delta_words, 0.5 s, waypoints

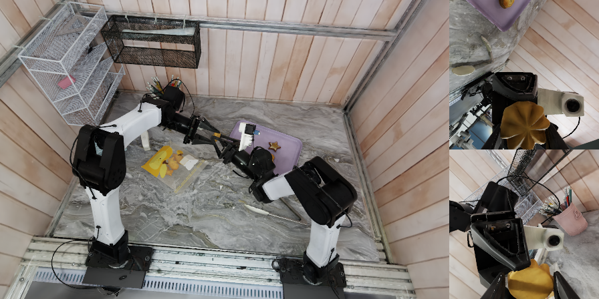R -11 649 480, -73 -12 67, 45 66 61, 46. L -24 640 480, 93 29 -23, 37 -75 54, 39. Camera 842, 2 83 56, 100 -2 0

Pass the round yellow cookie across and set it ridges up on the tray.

R right 17 up 2 near 11 tipaway 0 open 8 L up 1 near 1 tipaway 0 close 3
